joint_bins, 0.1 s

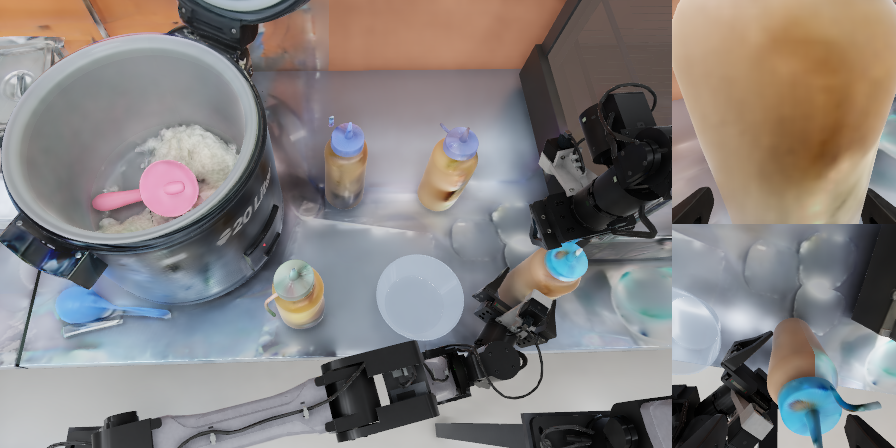R joints 5 92 61 -54 2 -7, 288 -284 260, 8 -2 -100, 21 -98 3, 75. L joints -77 187 124 64 -39 2, 247 -298 83, 78 -62 0, -62 -78 -5, 92. Camera 36 70 885, 40 -3 -92, -3 -100 2

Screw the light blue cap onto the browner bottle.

133 132 133 129 129 133 212 128 123 120 130 129 128 254
